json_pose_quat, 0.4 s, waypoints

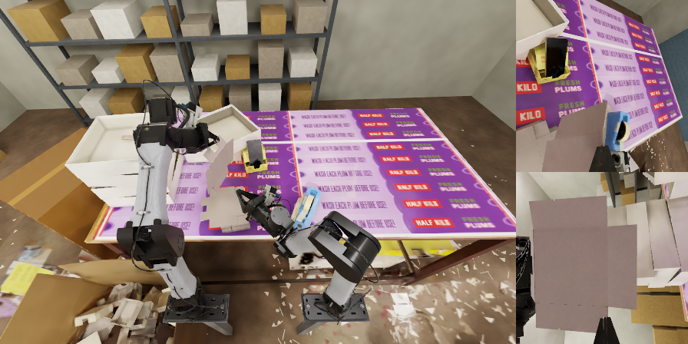R 314 84 236, 69 70 19, 1 25 -97, 0. L 423 154 388, 58 -61 -54, -21 -75 63, 1. Camera -125 6 860, 65 2 -76, 0 -100 -2
{"right": {"position": [0.314, 0.084, 0.236], "rotation": [0.736, -0.568, 0.288, -0.231], "gripper": 0.000}, "left": {"position": [0.423, 0.154, 0.388], "rotation": [0.354, 0.877, 0.010, 0.325], "gripper": 0.001}}

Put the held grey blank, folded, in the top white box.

{"right": {"position": [0.320, 0.095, 0.237], "rotation": [0.737, -0.567, 0.289, -0.230]}, "left": {"position": [0.424, 0.156, 0.386], "rotation": [0.376, 0.872, 0.025, 0.313], "gripper": 0.000}}
